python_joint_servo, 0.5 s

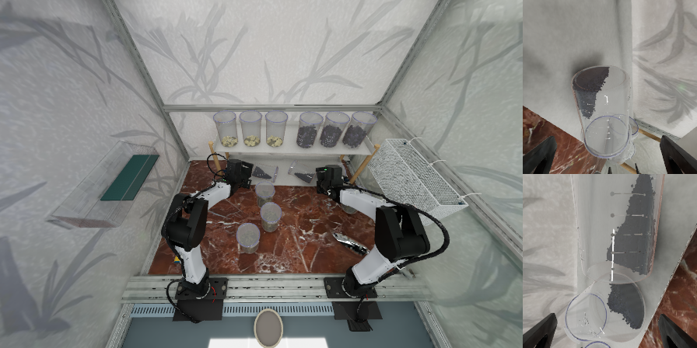R joints 8 100 60 5 9 87, 487 -260 126, 82 -3 -58, -58 -12 -81, 93. L joints -17 109 71 7 11 -88, 508 115 142, 74 -43 -51, 49 -18 85, 93. Camera -53 61 802, 64 0 -77, -1 -100 0
right.servo_j([0.137, 1.743, 1.045, 0.080, 0.152, 1.516])
right.gripper.move(0.093)
left.servo_j([-0.296, 1.900, 1.235, 0.120, 0.199, -1.541])
left.gripper.move(0.093)

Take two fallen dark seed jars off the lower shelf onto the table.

right.servo_j([0.124, 1.778, 1.058, 0.073, 0.139, 1.493])
right.gripper.move(0.094)
left.servo_j([-0.310, 1.962, 1.262, 0.142, 0.169, -1.567])
left.gripper.move(0.094)
